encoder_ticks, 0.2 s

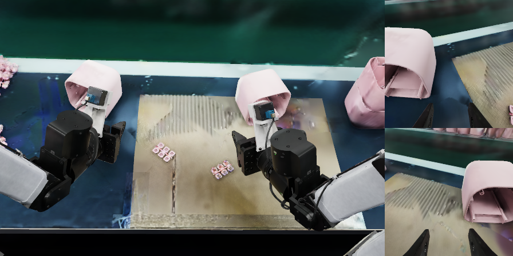R joints 35 90 11 54 13 5, 304 -147 61, 85 31 -42, 35 -94 0, 52. L joints -32 95 18 48 -10 -7, 327 141 53, 83 -31 -47, -34 -94 1, 45. Camera -111 8 733, 53 -5 -84, -1 -100 5
2444,3075,2176,2661,2199,2110,52,1684,3125,2251,2596,1933,1974,45

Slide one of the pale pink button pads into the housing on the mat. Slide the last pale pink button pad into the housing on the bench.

2512,2989,2140,2541,2192,2133,62,1627,3131,2231,2625,1960,1990,58
